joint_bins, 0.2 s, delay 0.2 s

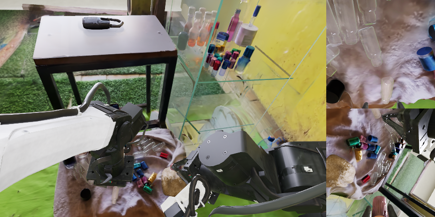R joints 64 71 47 -25 19 -75, 193 -34 156, 56 41 -72, 51 52 69, 15. L joints -40 102 66 -56 0 -28, 232 119 51, -2 2 -100, -20 -98 -2, 28. Camera 6 95 568, 66 -23 -71, -22 -97 12

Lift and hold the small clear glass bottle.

128 128 128 128 128 128 0 126 128 124 132 128 128 75
